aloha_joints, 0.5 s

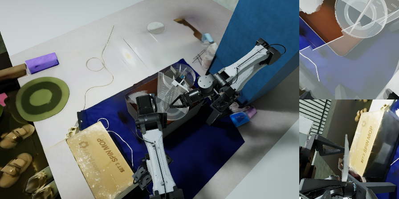R joints 76 72 46 3 11 67, 126 78 315, 40 83 -39, 27 -51 -82, 44. L joints -29 49 53 -69 16 12, 142 179 279, 23 -43 -87, -72 -68 15, 84. Camera -99 420 1023, 39 -34 -86, -66 -75 0
[-0.505, 0.853, 0.929, -1.206, 0.272, 0.210, 0.89, 1.335, 1.260, 0.795, 0.059, 0.196, 1.166, 0.46]

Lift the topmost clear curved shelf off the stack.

[-0.507, 0.822, 0.910, -1.152, 0.294, 0.209, 0.84, 1.326, 1.359, 0.821, 0.140, 0.195, 1.166, 0.46]
